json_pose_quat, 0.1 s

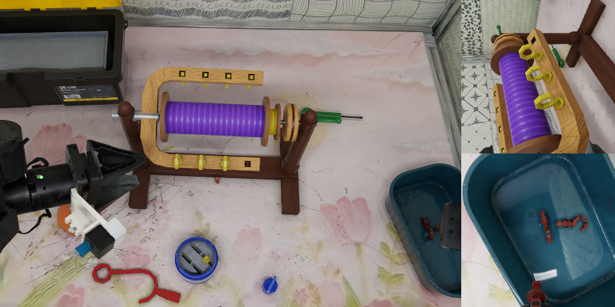R 190 -410 158, 30 -11 -95, -20 -98 5, 5. L 257 107 233, 34 -88 -32, -18 27 -95, 56. Camera -3 -11 843, 43 -4 -90, -1 -100 4
{"right": {"position": [0.190, -0.410, 0.158], "rotation": [0.040, 0.982, -0.096, 0.159], "gripper": 0.005}, "left": {"position": [0.257, 0.107, 0.233], "rotation": [0.089, -0.177, 0.792, -0.577], "gripper": 0.056}}

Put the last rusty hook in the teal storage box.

{"right": {"position": [0.198, -0.429, 0.143], "rotation": [0.017, 0.979, -0.059, 0.195], "gripper": 0.000}, "left": {"position": [0.251, 0.102, 0.230], "rotation": [0.048, -0.220, 0.811, -0.540]}}
